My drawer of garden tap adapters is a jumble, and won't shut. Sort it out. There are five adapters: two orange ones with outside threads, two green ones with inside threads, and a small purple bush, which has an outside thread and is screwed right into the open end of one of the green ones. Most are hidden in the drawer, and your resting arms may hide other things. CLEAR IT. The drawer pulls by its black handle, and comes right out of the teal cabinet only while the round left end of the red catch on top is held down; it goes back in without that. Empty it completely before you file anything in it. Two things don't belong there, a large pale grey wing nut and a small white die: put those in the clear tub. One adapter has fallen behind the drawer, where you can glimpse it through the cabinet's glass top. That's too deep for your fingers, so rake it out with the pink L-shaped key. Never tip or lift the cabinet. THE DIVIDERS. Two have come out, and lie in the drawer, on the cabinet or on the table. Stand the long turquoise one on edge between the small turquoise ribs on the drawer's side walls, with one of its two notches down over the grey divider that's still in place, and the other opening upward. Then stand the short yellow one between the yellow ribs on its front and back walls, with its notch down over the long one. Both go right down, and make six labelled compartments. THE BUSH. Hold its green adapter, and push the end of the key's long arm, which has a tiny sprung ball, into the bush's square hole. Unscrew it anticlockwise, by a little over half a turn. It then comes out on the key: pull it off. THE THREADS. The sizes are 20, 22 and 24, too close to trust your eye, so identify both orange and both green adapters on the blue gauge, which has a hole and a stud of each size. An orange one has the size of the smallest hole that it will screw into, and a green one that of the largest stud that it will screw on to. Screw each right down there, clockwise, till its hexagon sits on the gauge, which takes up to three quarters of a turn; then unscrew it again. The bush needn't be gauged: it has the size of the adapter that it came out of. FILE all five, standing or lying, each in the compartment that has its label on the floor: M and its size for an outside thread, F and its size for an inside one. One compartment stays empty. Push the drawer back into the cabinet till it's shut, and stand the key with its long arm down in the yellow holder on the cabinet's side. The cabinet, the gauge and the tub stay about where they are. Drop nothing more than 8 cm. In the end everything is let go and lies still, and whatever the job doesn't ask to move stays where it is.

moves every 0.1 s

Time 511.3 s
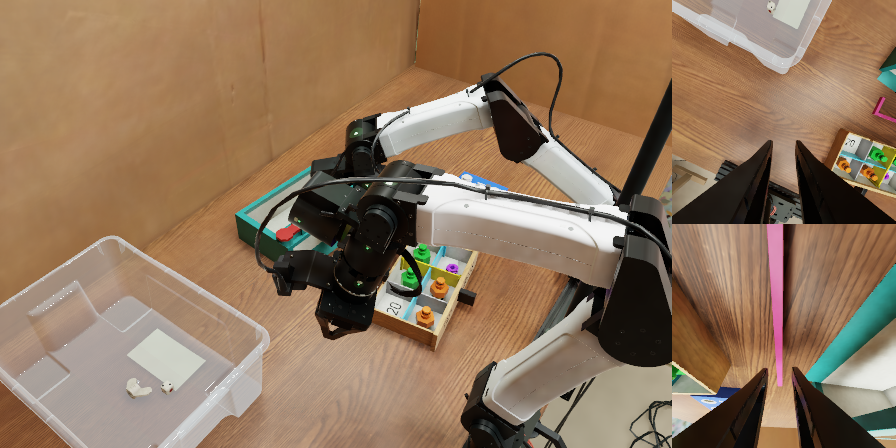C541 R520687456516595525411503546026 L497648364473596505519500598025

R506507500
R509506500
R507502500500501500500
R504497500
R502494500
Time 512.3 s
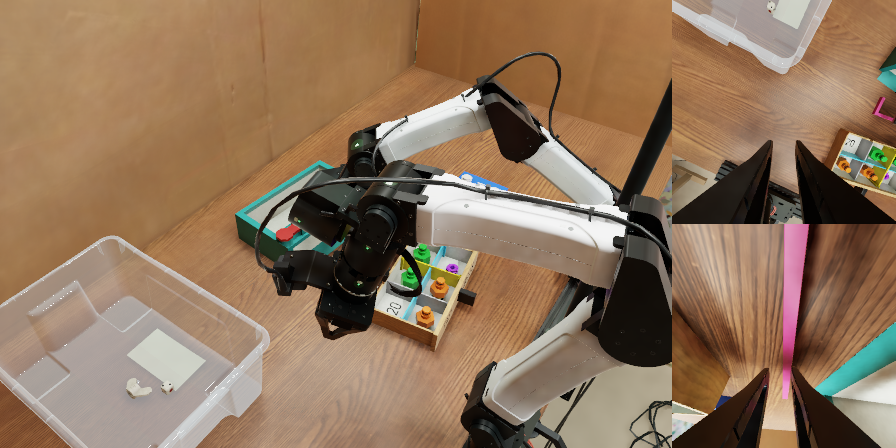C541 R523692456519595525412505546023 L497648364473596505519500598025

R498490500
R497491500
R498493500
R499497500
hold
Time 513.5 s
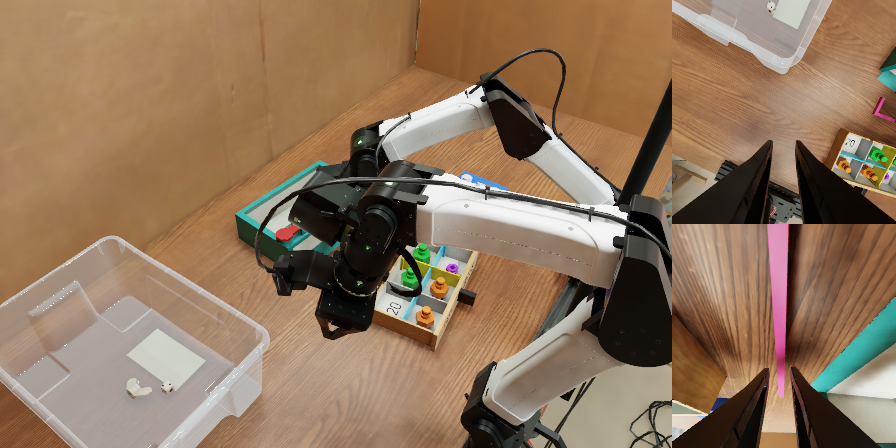C541 R521691456514596525412501547023 L497648364473596505519500598025

R504514499
R504512499500500497500
R504511499500500497500
R504511499500500497500
R504511499500500497500
R504511499500500497500
R504510499500500497500
R504510499500500497500
R503510499
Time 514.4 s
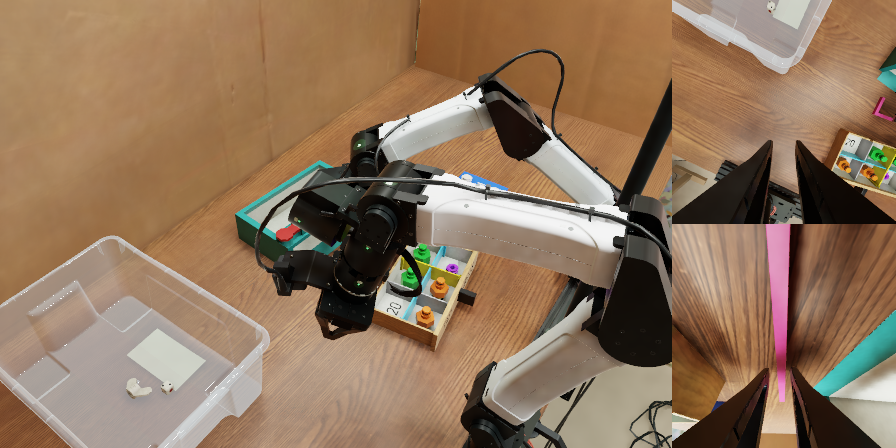C541 R522693456515596525412501547023 L497648364473596505519500598025

R503508499
R502505500
R502505500
R502505499500499498477
R502505499500499498477
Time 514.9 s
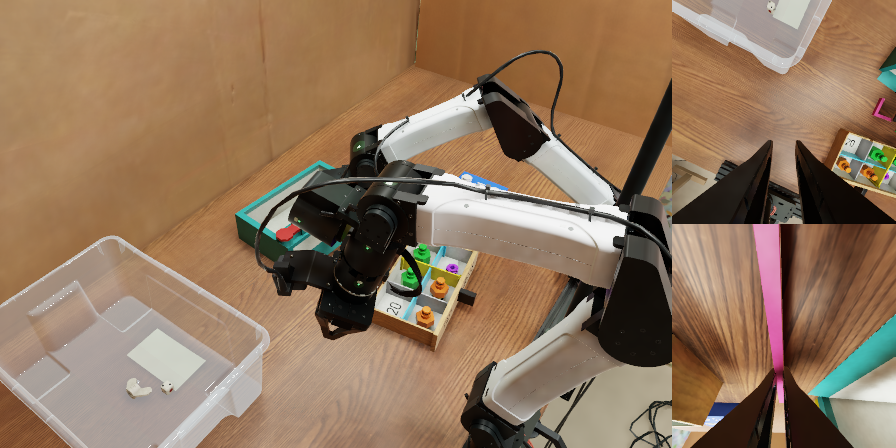C541 R521693456515595526412501547007 L497648364473596505519500598025

R502505499499500498494
R501505498499500499494
R501505498499500499494
R502505498
R502505498
R502505498
R502504498
R502505498
R502505498
R502505498
R502505498
R500480499
R496455499
R494445499499504508494
R486443500500509520494
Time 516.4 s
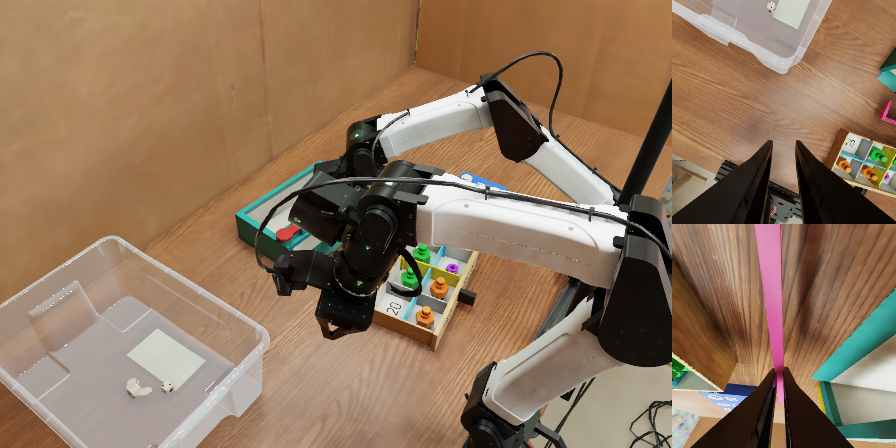C541 R523687456521594526412506548008 L497648364473596505519500598025

R492447501500513524494
R494446502500515526494
R496451502499516526494
R498456501499516524494
R498458500498517524494
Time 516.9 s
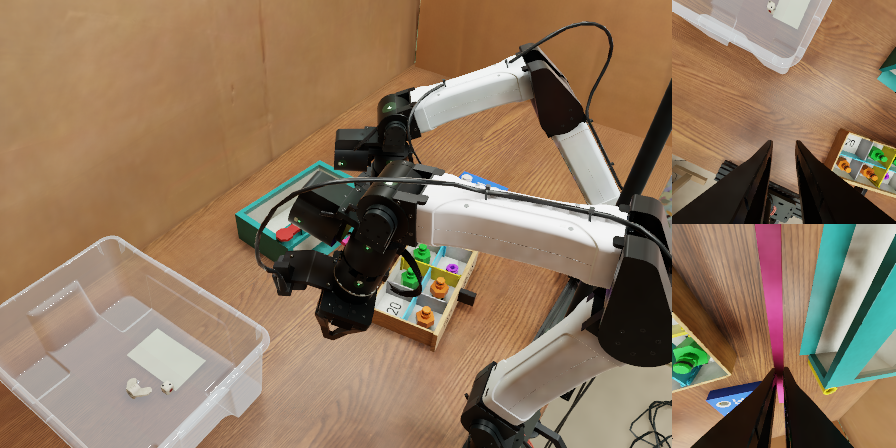C541 R522675457497596527425480562008 L497648364473596505519500598025

R497458501498517525494
R498456501498517525494
R498456502499517525494
R498456503499517525494
R498456503499517525494
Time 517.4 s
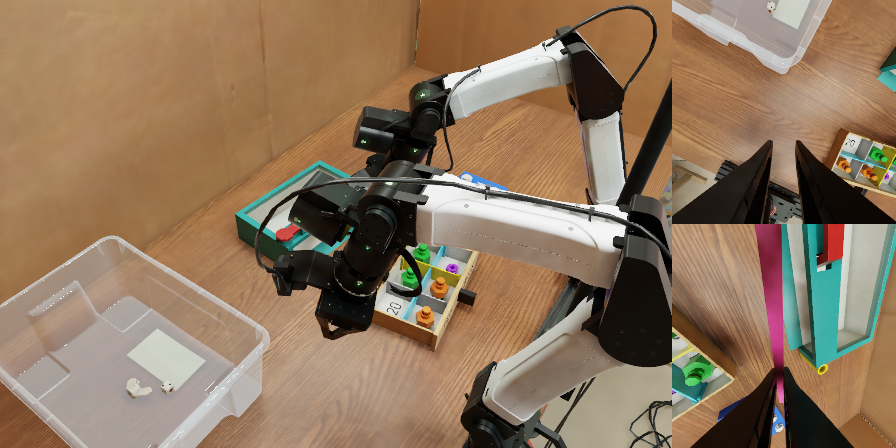C541 R521667457477593528444464575008 L497648364473596505519500598025

R499455504500517525494
R498454505500517525494
R499454507499516525494
R499455508499516526494
R500458510497515526494
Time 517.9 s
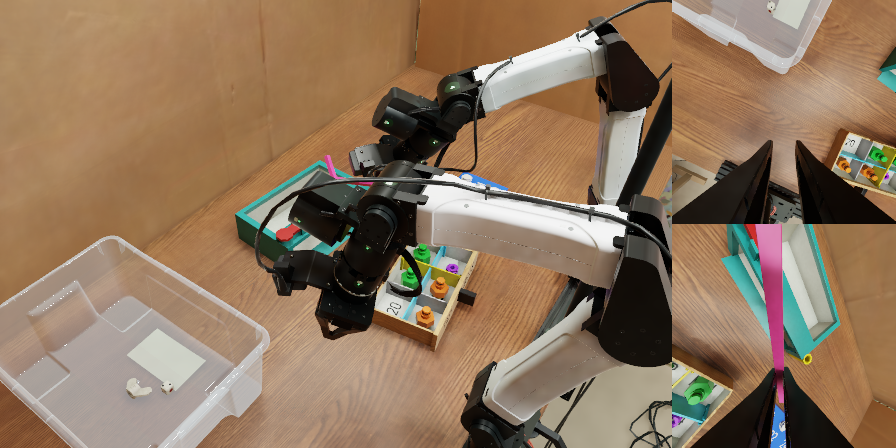C541 R520657459457583534474452584008 L497648364473596505519500598025

R500460512496515526494
R500465516494513525494
R500468522492512525494
R501472524490510525494
R500474521489508525494
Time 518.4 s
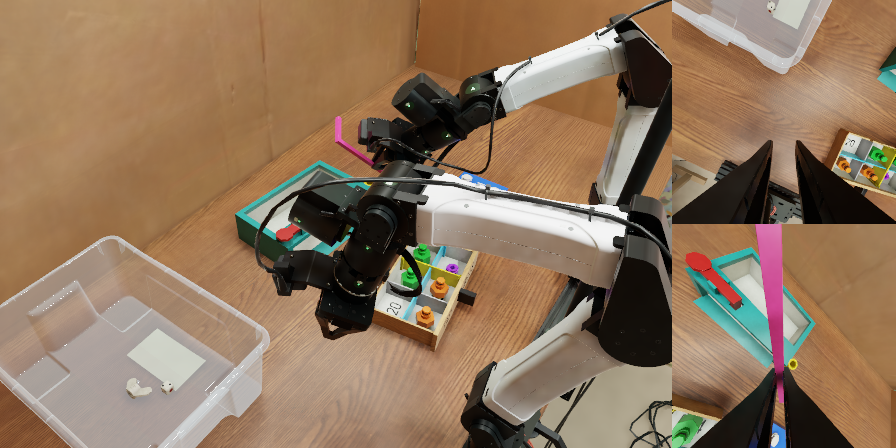C541 R518652468440570538504454589008 L497648364473596505519500598025

R499474518488506525494
R499474516488506525494
R499474516487505526494
R498473516487505526494
R498474517487505525494
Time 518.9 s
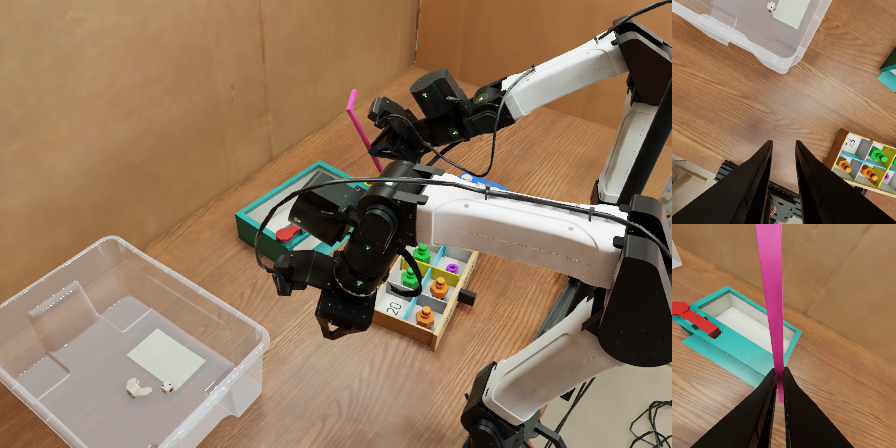C541 R517650477426556538523469592008 L497648364473596505519500598025

R498475516488504525494
R498478516488504525494
R499483514489503522494
R499489509490502517494
R499498503492501510494
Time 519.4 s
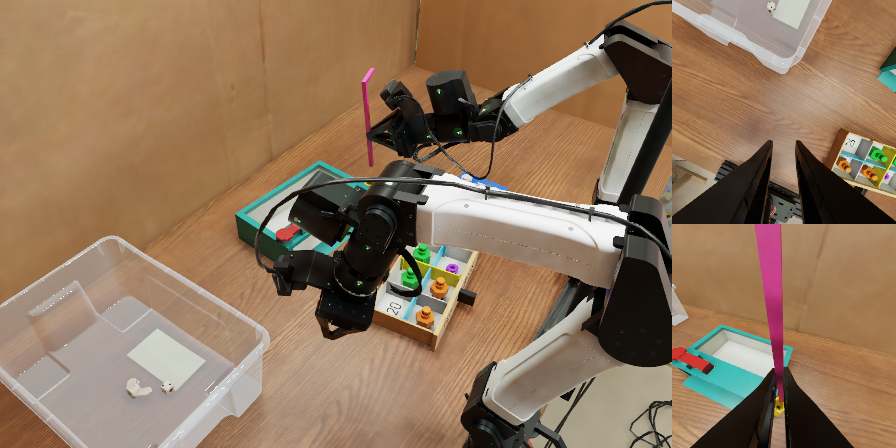C541 R517646486415537539538490592008 L497648364473596505519500598025

R499500500494500507494
R499498500497499506494
R499497501498499506494
R499497501498499505494
R499497501498499505494
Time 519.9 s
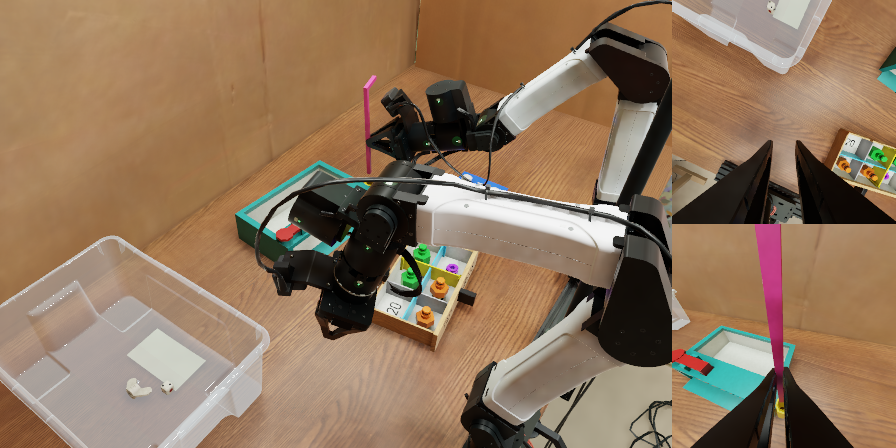C541 R517650487414535538539495592008 L497648364473596505519500598025

R499495501499499505494
R499492500499499504494
R500490500500499503494
R499488499500499504494
R499488500500499504494
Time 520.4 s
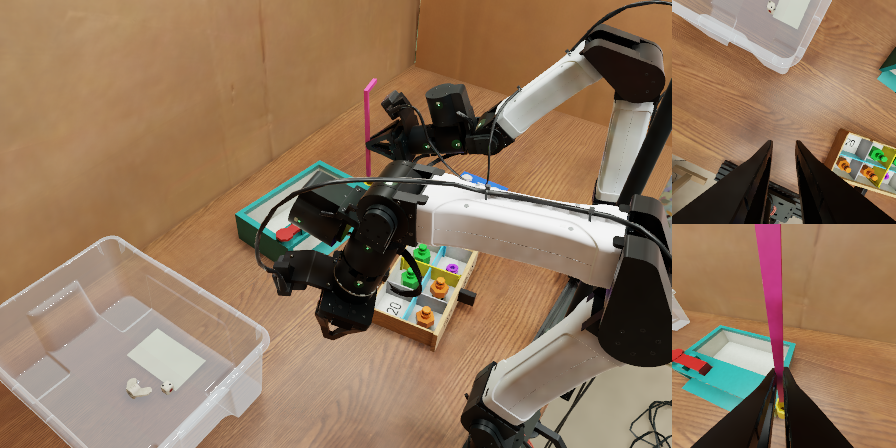C541 R517652487414534538540497592008 L497648364473596505519500598025

R499488500500499504494
R500489500500499503494
R500490499
R499490499
R500490500
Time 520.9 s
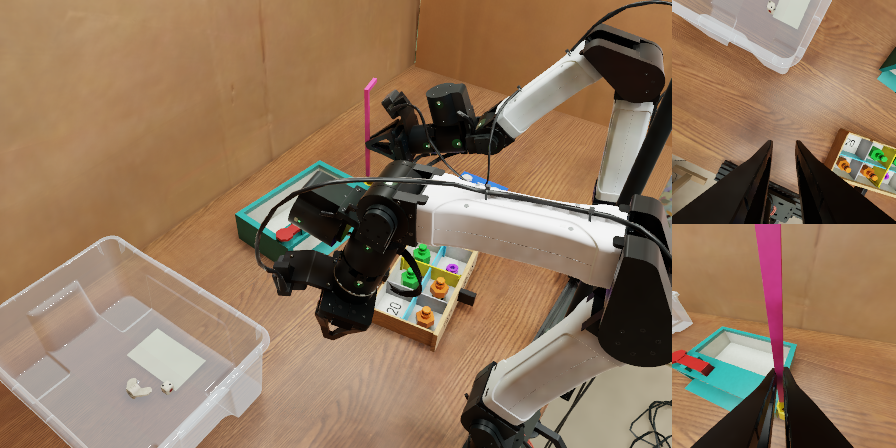C541 R516651487414534537539498592008 L497648364473596505519500598025

R500490500
R500492500
R500495500
R499498500
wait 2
R504496499
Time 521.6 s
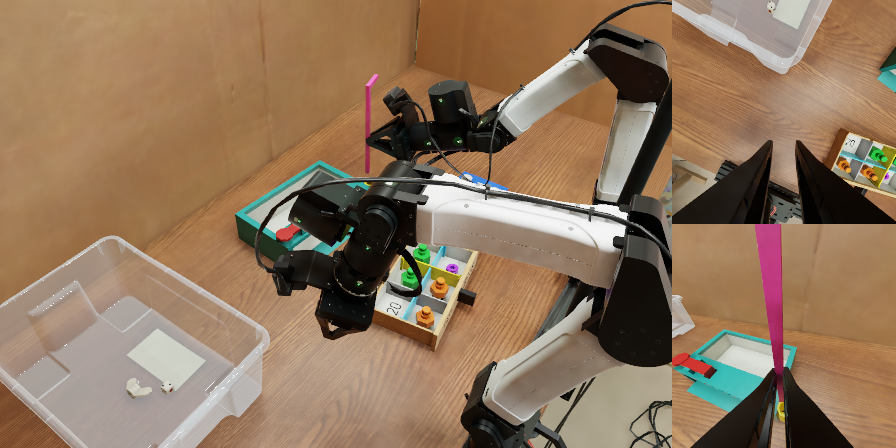C541 R517649487413532537539498592008 L497648364473596505519500598025

R508493498
R508500498
R507512499
R505521499498500497494
R504522499498500497494
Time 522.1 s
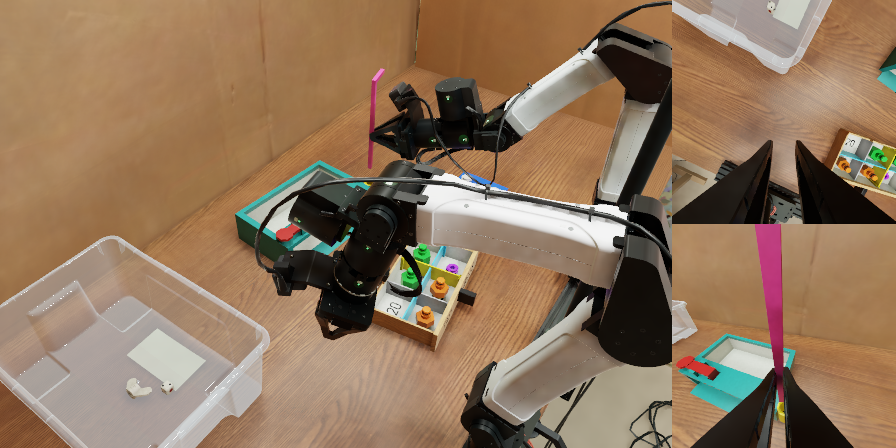C541 R518646486412528538539498592008 L497648364473596505519500598025

R503523499498500497494
R502526500498500496494
R502529500498500495494
R502530500497500495494
R502526500498500495494
